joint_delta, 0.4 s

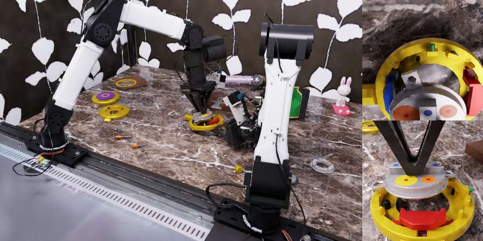R joints 15 113 24 60 -52 -24, 299 -89 37, 32 90 -29, 94 -34 0, 35. L joints -40 123 103 -63 10 -21, 319 -8 71, -4 -21 -98, -34 -92 21, 12. Camera -500 -400 527, 76 44 -48, 49 -87 -1

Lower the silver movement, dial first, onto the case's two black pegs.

R500500500500500500485 L499501513503505499488
